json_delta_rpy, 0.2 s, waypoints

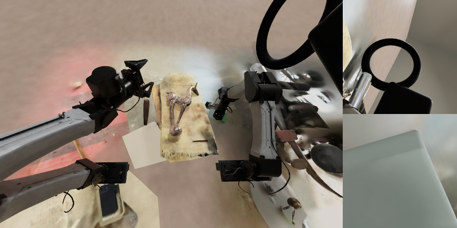R 360 -358 18, -12 -15 -98, 85 -53 -2, 79. L 372 99 475, 80 -54 -26, 38 12 91, 94. Camera 53 12 857, 35 -1 -93, -2 -100 0

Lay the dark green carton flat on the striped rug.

{"right": {"position": {"x": 0.9, "y": -1.3, "z": -1.2}, "rotation": {"roll": -0.1, "pitch": -0.6, "yaw": 0.3}, "grip": 0.68}, "left": {"position": {"x": -0.1, "y": 0.1, "z": -0.2}, "rotation": {"roll": 0.1, "pitch": 0.3, "yaw": 0.0}}}
